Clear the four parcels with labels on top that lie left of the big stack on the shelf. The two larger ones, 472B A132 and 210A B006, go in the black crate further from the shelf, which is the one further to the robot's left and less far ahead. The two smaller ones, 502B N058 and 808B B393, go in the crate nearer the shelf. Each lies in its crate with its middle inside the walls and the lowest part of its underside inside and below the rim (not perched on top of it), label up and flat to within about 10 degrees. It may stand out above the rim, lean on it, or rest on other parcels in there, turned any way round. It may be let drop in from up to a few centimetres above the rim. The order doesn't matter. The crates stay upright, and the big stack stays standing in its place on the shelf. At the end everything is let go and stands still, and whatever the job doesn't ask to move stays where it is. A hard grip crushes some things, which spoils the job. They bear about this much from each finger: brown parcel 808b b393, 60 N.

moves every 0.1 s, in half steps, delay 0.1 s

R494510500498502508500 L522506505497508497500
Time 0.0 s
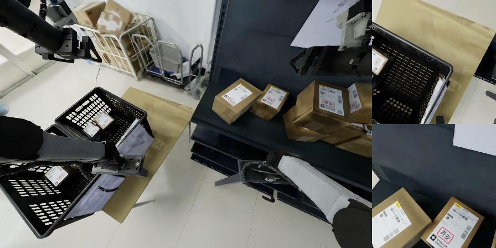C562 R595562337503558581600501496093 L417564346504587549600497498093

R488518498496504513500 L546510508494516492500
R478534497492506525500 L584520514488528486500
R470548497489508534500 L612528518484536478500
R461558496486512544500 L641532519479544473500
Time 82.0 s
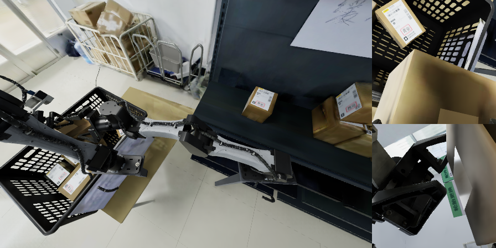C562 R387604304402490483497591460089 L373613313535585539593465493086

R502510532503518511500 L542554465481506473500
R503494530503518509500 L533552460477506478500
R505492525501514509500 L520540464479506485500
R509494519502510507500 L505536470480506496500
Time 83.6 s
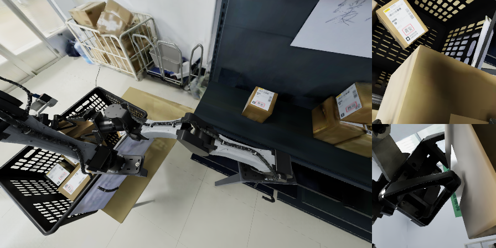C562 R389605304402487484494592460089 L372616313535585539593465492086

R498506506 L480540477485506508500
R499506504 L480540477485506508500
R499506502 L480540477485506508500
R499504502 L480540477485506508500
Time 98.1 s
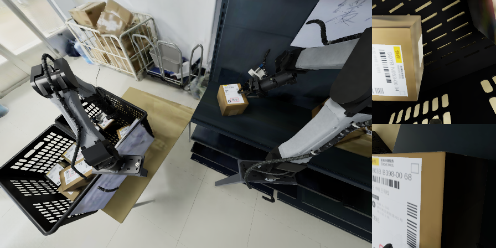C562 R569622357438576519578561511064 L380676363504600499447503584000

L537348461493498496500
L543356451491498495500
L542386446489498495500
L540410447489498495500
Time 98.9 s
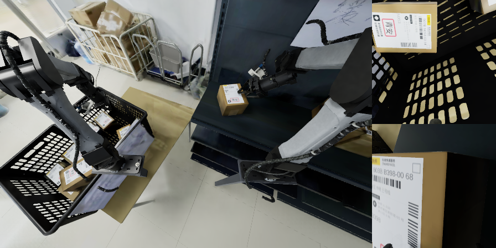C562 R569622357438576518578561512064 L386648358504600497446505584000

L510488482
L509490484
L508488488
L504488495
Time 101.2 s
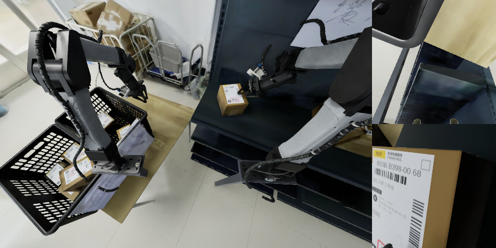C562 R569622357438576517578559520064 L451633363530595488516508598027

L668468505509554465508
L670474499509552465513
L669476496509552465509
L670476493509550463514
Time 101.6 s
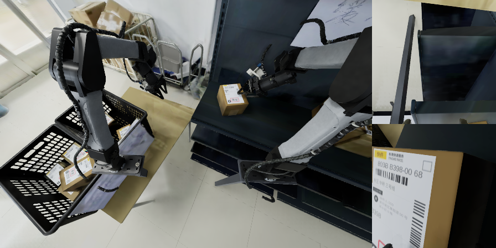C562 R569622357438576517578559520064 L478626362541590484544496590044

L669474494512550462510
L670474493514550461513
L671474491517550459508
L671474491521550459510
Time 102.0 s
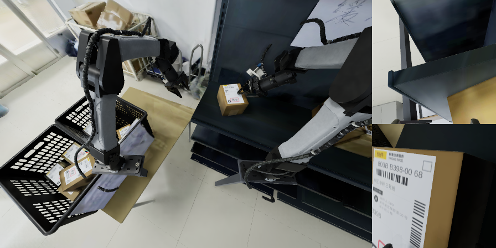C562 R569622357438576517578559520064 L506620360551584479564480574060

L673472491525550455506
L666476491529550455506
L662482490531550453500
L639504491528544456500
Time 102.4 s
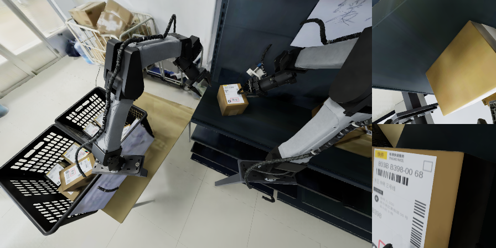C562 R568622357438576517578559520064 L532614356560576475574458552069

L621520494527538460500
L586542500520526471500
L562550509516518476500
L539536516512510481500
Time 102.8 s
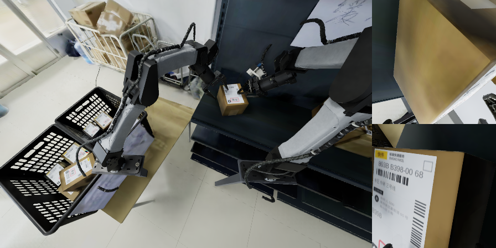C562 R568622357438576517578559520064 L546618351565570472575445537069

L528524519509506484500
L521518515506506487500
L517520512505506491500
L515520511503506490500
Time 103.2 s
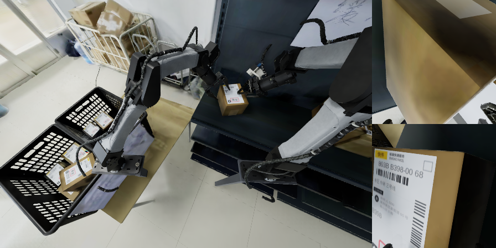C562 R568622357438576517578559520064 L547619353567569473574442535069

L515518511503506490500
L512514508502504492500
L508502509504502493500
L506492508504500495500
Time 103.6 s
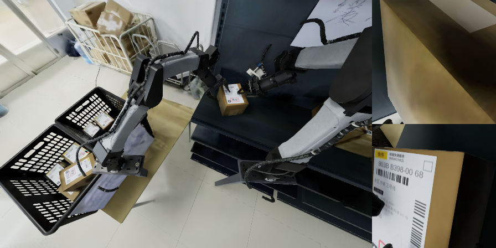C562 R568622357438576517578559520064 L549622353568568472573441533069

L503494505
L499496504
hold
hold
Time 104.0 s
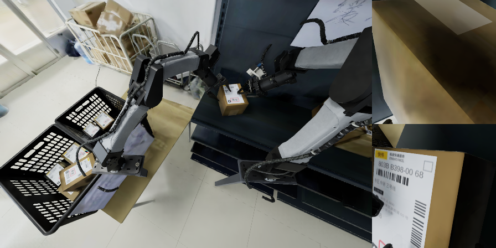C562 R568622357438576517578559520064 L549622354569567472572439532069

hold
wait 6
R486500498
R473500498
R460496494501500504500 L509494499503502497500
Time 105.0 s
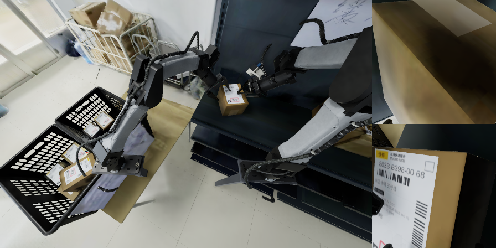C562 R567622357437576516578559520064 L549622354569567473572439532069

R457492489500500506500 L519492500504502493500
R459486483501500511500 L532480499508504488500
R459478483502498515500 L544468499512506481500
R459478483501496517500 L544468499510506480500
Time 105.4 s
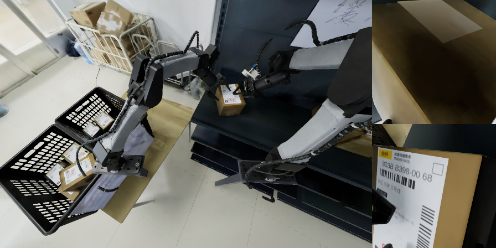C562 R563622356437576516577560520064 L549621355569567473572439533069

R457476482501494517500 L545468495510508480500
R457478482501492517500 L546468493508508480500
R456478480501492517500 L546468493508508480500
R461482484498492518500 L543456497514508475500
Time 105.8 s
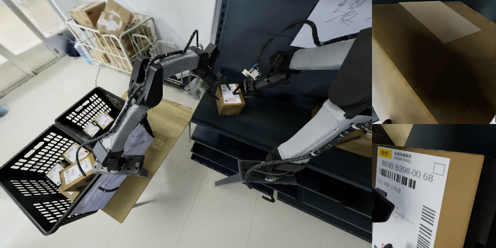C562 R563622357437576516577561519064 L549621355569567473572439534070

R464486487494492519500 L540442500517510472500
R460468487498492518500 L540430500518510470500
R457450489503492518500 L539416497518510470500
R456448488503492516500 L535412494517510472500
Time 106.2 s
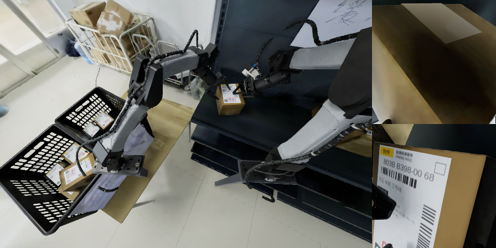C562 R563621357437576516577561519064 L549621356570567474572439534070

R454446486503492516500 L534406492517512472500
R449438482503492516500 L529396488517512472500
R446434479501492517500 L524384484515512471500
R432416475502492515500 L505376477512512474500
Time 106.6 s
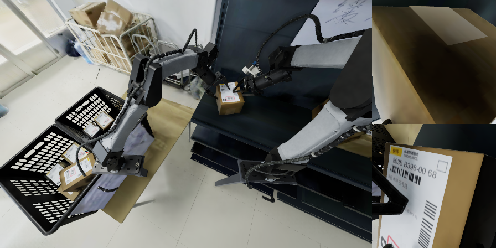C562 R561617357437575516577560520064 L547619356569567473572439534070

R420402473502492515500 L487376469507514479500
R397390468502490515500 L461370465506516481500
R379386464499490516500 L442368463504516480500
R360388466500488519500 L426376462503516482500
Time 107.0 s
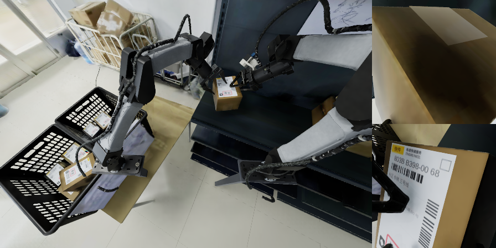C562 R551605355437576517577559523064 L538606355568568472573440534070

R350390472502488521500 L417384464505514483500
R339414479498488520500 L410400467505514483506
R331434485494488519500 L406412471506514481506
R326446487496488520500 L403428474506512481505
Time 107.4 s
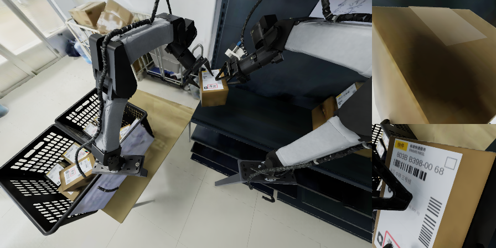C562 R530593352435575513575561526064 L518595353566570471575444536076

R325456491497490518500 L403436476508512482500
R323466491498490518500 L403450474508512482500
R320470492503492518500 L403456476510510482500
R316480491505494518500 L405470474512510483500
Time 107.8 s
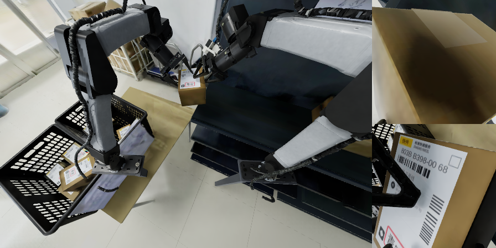C562 R507591351434575508574562527064 L495593351564571470576448539078

R314486490507496519500 L405480476514510483500
R314494492509500519500 L409490478514512483505
R313496494510502520500 L410498478514512483505
R316500499512506523500 L410514478511514487500
